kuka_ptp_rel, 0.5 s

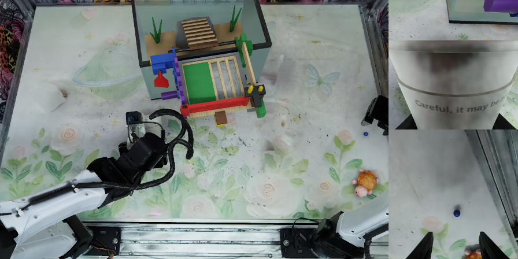R joints -29 106 77 -61 0 0, 295 -469 62, 1 0 -100, -49 -87 -1, 57. L joints -47 75 29 -10 -24 -46, 250 139 44, 64 -9 -76, 6 -98 17, 69. Camera -1 3 844, 34 2 -94, 1 -100 -2

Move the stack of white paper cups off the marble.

R: GRIP(56.0)
L: PTP_REL {A1 -8.40, A2 11.41, A3 -5.63, A4 30.33, A5 -6.91, A6 11.92}
L: GRIP(67.8)
